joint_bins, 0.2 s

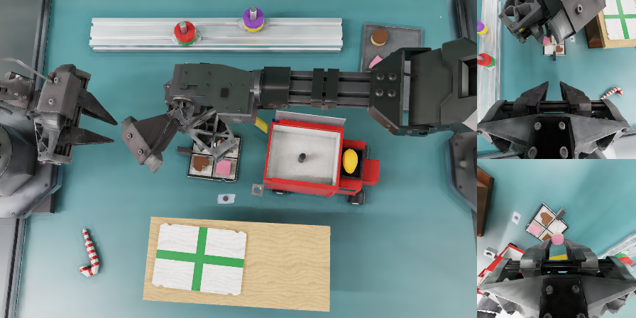R joints -6 47 -37 1 82 -43, 55 79 54, 0 -3 -100, 80 59 -1, 29. L joints 36 -39 73 -54 34 84, 44 243 101, -8 -66 -75, -99 12 0, 26. Camera -167 -9 796, 23 4 -97, 1 -100 -4

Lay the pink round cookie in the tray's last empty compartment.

128 133 126 128 128 127 56 128 128 128 128 128 128 91
